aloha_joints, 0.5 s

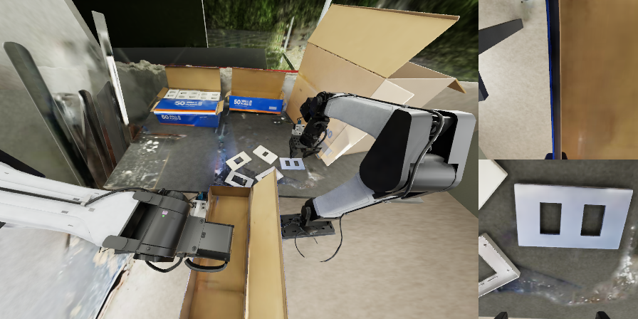R joints -4 87 67 -71 0 -1, 252 -303 112, -1 0 -100, -6 -100 1, 56. L joints -102 73 54 -71 0 -93, -41 93 104, -1 0 -100, -16 -99 0, 4. Camera -86 -3 559, 59 -8 -80, -8 -100 4
[-1.785, 1.275, 0.946, -1.238, 0.004, -1.630, 0.04, -0.071, 1.511, 1.165, -1.236, 0.007, -0.015, 0.60]

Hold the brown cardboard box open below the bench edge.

[-1.785, 1.307, 0.958, -1.237, 0.007, -1.656, 0.00, -0.071, 1.511, 1.166, -1.236, 0.007, -0.015, 0.60]
